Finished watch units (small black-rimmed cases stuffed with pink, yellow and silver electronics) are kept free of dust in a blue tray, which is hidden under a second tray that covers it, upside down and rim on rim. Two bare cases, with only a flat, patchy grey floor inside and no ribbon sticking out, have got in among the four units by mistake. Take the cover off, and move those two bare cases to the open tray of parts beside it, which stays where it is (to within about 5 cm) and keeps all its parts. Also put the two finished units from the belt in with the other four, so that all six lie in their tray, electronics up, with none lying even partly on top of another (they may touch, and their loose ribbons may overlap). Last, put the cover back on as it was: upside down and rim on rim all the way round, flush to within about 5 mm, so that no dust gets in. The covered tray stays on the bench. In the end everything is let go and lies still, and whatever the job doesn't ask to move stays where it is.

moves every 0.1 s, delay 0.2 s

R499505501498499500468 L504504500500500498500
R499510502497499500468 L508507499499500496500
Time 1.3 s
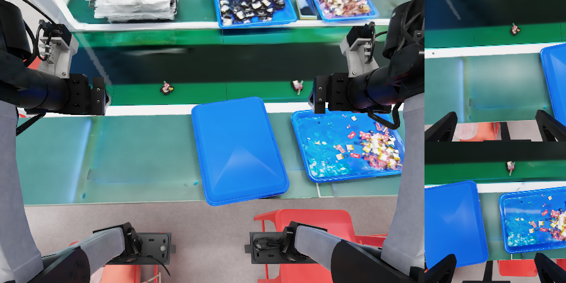C565 R565606322500589546600501500092 L436604321500587549600500499092

R496532506490497499482 L524522498497499488500
R495554510483495499500 L541532498497498480500
R492574515476492498500 L558543498497497472500
R493581518474491497500 L565543499499495468500
R493582518475490496500 L569541501500493465500
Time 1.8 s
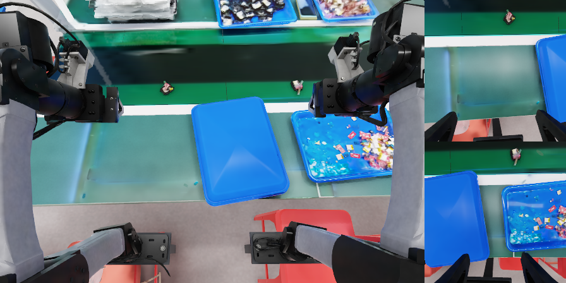C565 R563617323497594535600502502061 L442615319509591540599490500092

R493580517476490495500 L570539504500493463500
R495578514481491496500 L571537507501492462500
R496577510484492496500 L571536509501492461500
R499554504491494497500 L562537511502493465500
R500530503496496497500 L553536514504494469500
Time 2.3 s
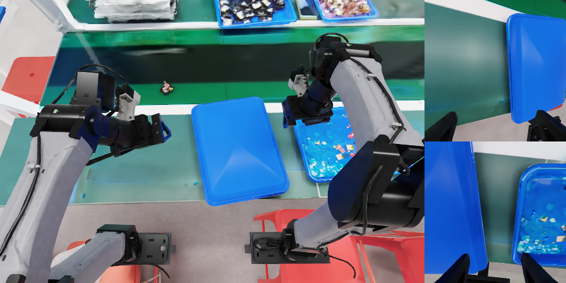C565 R560650330497600501599503512061 L467641314540586531589455510092

R501510502500497498500 L536519517507495477500
R501504499499497498500 L524504518508497484500
R500504495498497499500 L515490518508499489500
R500504493497498499500 L511488513507500492500
R500504493496498499500 L509492506503501494500
